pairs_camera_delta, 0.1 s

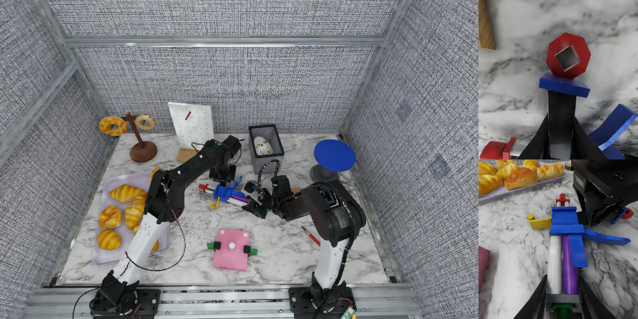R 29 173 959, -78 9 62, 37 -73 57, 41. L -64 90 1033, 2 50 87, 99 10 -8, 25. Camera 878, 0 -63 -78

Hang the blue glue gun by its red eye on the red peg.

R: position x=-15 y=+26 z=-18 rotation rx=-0.6 ry=-6.0 rz=-2.2 grip=-41 | L: position x=-10 y=-11 z=+11 rotation rx=+2.5 ry=-3.7 rz=-4.6 grip=-25
